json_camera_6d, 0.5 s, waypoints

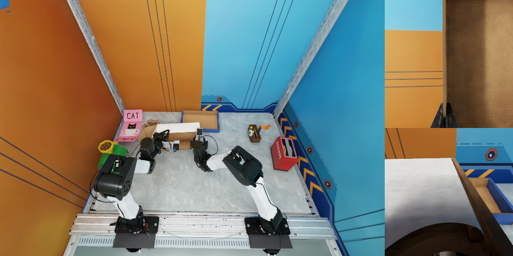R 40 47 990, 1 -65 76, 100 1 -1, 22. L -141 21 908, 43 -66 62, 1 69 73, 3. Camera 882, 0 -64 -77
{"right": {"position": [0.040, 0.047, 0.990], "rotation": [0.000, -0.761, -0.649, 1.000, 0.008, -0.010], "gripper": 0.022}, "left": {"position": [-0.141, 0.021, 0.908], "rotation": [0.903, 0.307, -0.300, 0.008, 0.686, 0.727], "gripper": 0.003}}

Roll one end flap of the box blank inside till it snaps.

{"right": {"position": [0.049, 0.048, 0.984], "rotation": [0.005, -0.762, -0.648, 0.999, 0.027, -0.025], "gripper": 0.000}, "left": {"position": [-0.130, 0.027, 0.908], "rotation": [0.878, 0.342, -0.335, 0.004, 0.694, 0.720], "gripper": 0.000}}
